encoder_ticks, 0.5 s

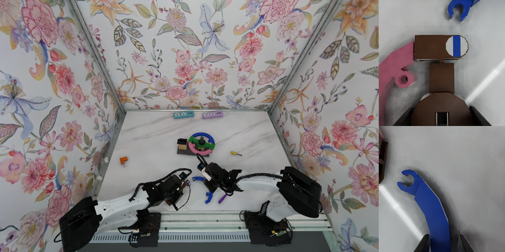R joints 57 88 37 -10 4 7, 191 -33 17, 32 37 -87, 76 -65 0, 29. L joints -56 58 18 -21 -5 -10, 138 128 17, 36 -35 -87, -70 -71 0, 54. Camera -128 70 892, 63 -1 -77, -1 -100 0
2693,3045,2473,1935,2090,2123,29,1413,2707,2253,1807,1992,1933,54

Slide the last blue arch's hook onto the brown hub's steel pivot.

2656,3048,2476,1938,2050,2050,29,1413,2707,2253,1807,1992,1933,12
